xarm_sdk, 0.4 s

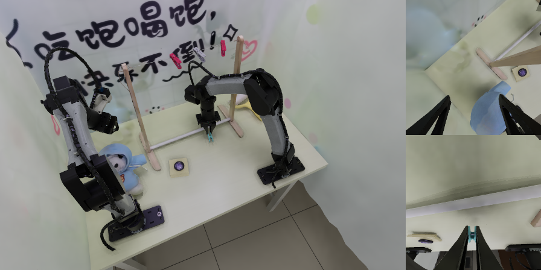R 277 -86 42, -22 2 -98, -15 -99 1, 15. L 298 307 239, 36 -23 -90, -58 -82 -2, 79. Camera -295 157 878, 55 -20 -81, -35 -94 0
right.set_servo_cartesian([276.7, -86.5, 42.3, 179.1, 12.6, -9.0])
right.set_gripper_position(137)
left.set_servo_cartesian([297.6, 307.3, 239.3, -178.6, -25.3, -35.8])
left.set_gripper_position(725)

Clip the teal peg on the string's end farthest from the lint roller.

right.set_servo_cartesian([287.4, -71.5, 80.8, 178.5, -1.3, 6.7])
right.set_gripper_position(85)
left.set_servo_cartesian([297.6, 307.5, 239.6, -178.5, -25.2, -35.8])
left.set_gripper_position(730)
